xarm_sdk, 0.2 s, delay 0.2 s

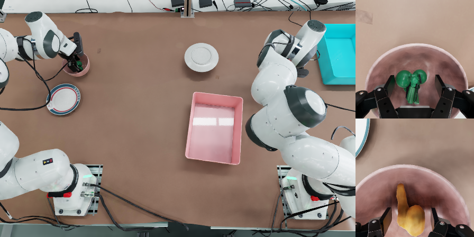R 531 -484 40, -3 -3 -100, 15 99 -4, 61. L 598 594 42, 0 -5 -100, -96 -27 1, 76. Camera -44 25 1046, 32 2 -95, 1 -100 -2
right.set_servo_cartesian([530.9, -484.0, 39.5, -177.8, -1.4, 171.5])
right.set_gripper_position(590)
left.set_servo_cartesian([597.5, 593.9, 42.2, 179.3, -2.5, -74.4])
left.set_gripper_position(728)

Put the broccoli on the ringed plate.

right.set_servo_cartesian([540.3, -482.8, 30.5, -179.9, -0.3, 172.0])
right.set_gripper_position(517)
left.set_servo_cartesian([596.4, 599.8, 37.1, 180.1, -0.2, -74.8])
left.set_gripper_position(660)
